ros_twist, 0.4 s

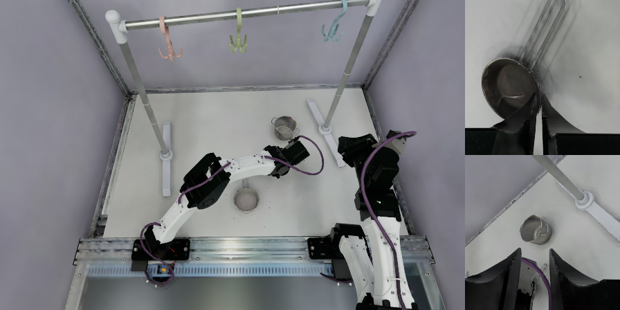R 274 -312 267, 97 -12 -22, -24 -72 -65, 29. L 312 -96 29, 58 -5 -81, -60 -71 -38, 6. Camera -164 15 973, 49 4 -87, 0 -100 -4

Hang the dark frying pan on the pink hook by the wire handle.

right_twist: {linear: {x: 0.000, y: 0.000, z: 0.000}, angular: {x: 0.00, y: 0.00, z: 0.00}}
right_gripper: {position: 0.030}
left_twist: {linear: {x: -0.001, y: 0.000, z: 0.000}, angular: {x: 0.01, y: 0.00, z: 0.00}}
left_gripper: {position: 0.000}
